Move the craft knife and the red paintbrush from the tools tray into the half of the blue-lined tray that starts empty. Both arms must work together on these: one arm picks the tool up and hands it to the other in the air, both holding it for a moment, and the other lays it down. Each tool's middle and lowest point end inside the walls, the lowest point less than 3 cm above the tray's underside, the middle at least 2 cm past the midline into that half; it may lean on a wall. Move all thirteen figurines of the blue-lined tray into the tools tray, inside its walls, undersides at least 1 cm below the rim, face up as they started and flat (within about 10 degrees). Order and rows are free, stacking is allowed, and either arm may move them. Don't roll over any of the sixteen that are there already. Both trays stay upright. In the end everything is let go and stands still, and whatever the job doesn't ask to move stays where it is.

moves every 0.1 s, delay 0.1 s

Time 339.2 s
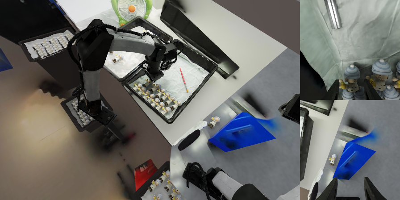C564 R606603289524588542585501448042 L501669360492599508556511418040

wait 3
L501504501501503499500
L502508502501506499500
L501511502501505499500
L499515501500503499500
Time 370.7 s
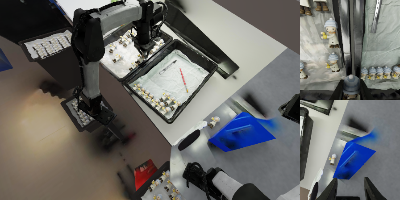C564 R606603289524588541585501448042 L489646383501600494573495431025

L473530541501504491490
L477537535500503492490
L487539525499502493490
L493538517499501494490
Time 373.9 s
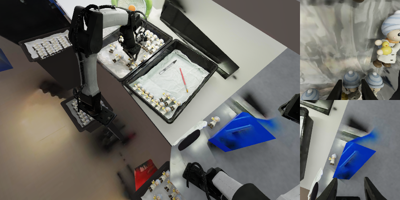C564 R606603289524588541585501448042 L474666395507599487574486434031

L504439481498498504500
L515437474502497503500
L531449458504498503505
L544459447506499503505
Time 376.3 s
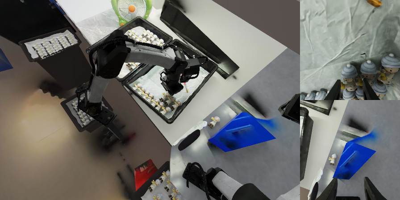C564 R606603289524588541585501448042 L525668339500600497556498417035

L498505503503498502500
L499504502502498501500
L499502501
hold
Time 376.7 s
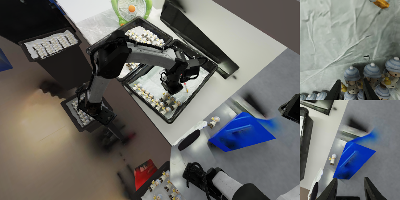C564 R606603289524588541585501448043 L525669340498600499558500419035

hold
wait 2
L501503499
L502506499500500499500
L502509499
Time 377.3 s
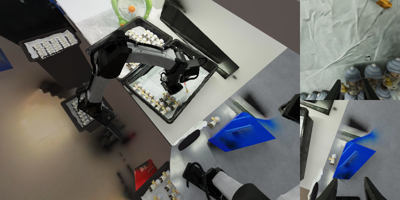C564 R606603289524588541585501448043 L525670340498600500559501419035

L501510500
L501510499
L499509499500501500500
L500506499
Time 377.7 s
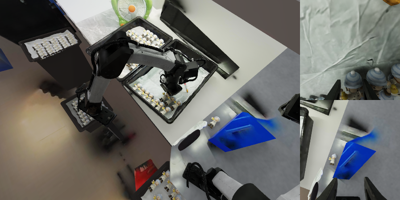C564 R606603289524588541585501448042 L524673340498600500559501419035

L501503499
hold
hold
hold
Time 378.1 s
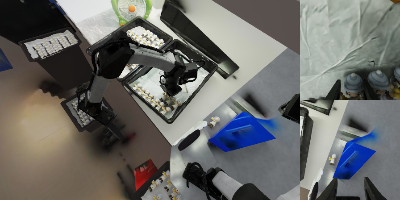C564 R606603289524588541585501448043 L524674340498600500559501419035

hold
L500500499500501500465
L500500499500500500465
L500500499500500500476
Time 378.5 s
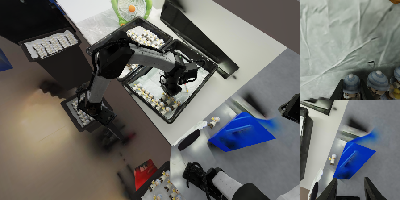C564 R606603289524588541585501448043 L524674340498600500559501419025

L500500499500500500476
L500500499500500500476
L495492499499501503490
L491485499498501506490
L492472500498501506490
L494461502498501506490
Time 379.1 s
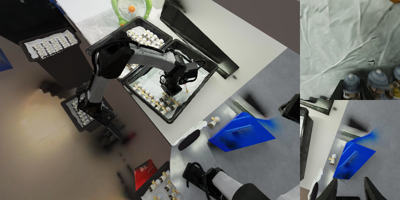C564 R606603289524588541585501448043 L524673340497600500559501419025

L495455507498502504490
L494455513497503503490
L481457527496503503490
L469458543494501503490
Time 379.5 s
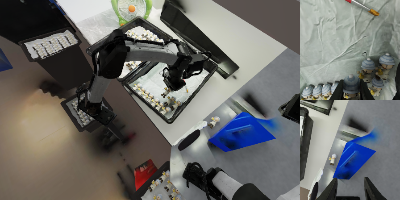C564 R606603289524588541585501448043 L526661342498600500557501418025

L459458553493499502490
L458452554493499500490
L462450552494500495490
L465449551495501492490
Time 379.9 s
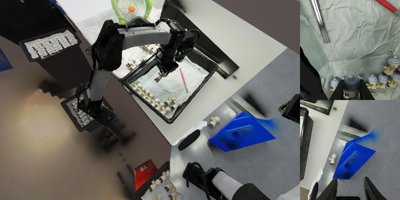C564 R606603289524588541585501448043 L516654362495600497563501422025

L465456554496501491490
L466461557498501489490
L466478557498500490490
L466494557497500492490
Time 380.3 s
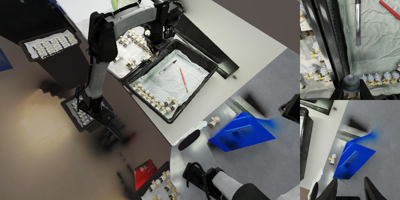C564 R606603289524588541585501448043 L504643386505600498567495426025

L469515554495499495490
L472529553493499497490
L478535547494499496490
L484534546497499494490
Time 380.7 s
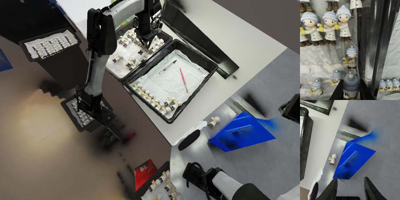C564 R606603289524588541585501448043 L492651402504600493572493431025

L491528535500499493490
L499523529503500492490
L504518516502501493490
L504519506500501495490
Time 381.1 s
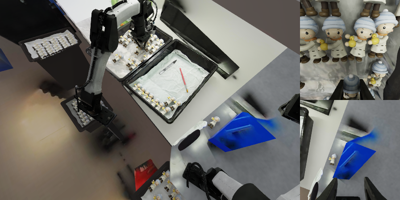C564 R606603289524588541585501448043 L487662413505600492574491434025

L502517498497501496490
L501514495496501497490
L502507497497501496490
L503502499498501496490
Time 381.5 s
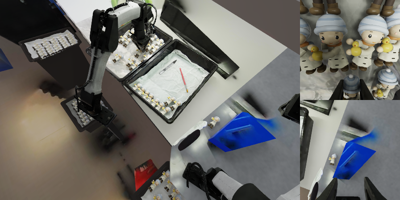C564 R606603289524588541585501448043 L486668412504599491574491433025

L503500500498501496490
L503499500498501496490
L503499499498501496490
L503499499498501496490
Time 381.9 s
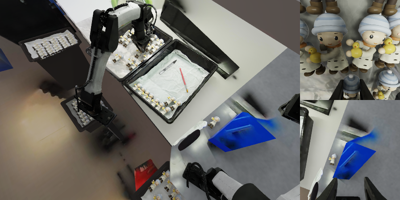C564 R606603289524588541585501448043 L486668412505599491574490433025

L502499500498501496490
hold
hold
L500498501
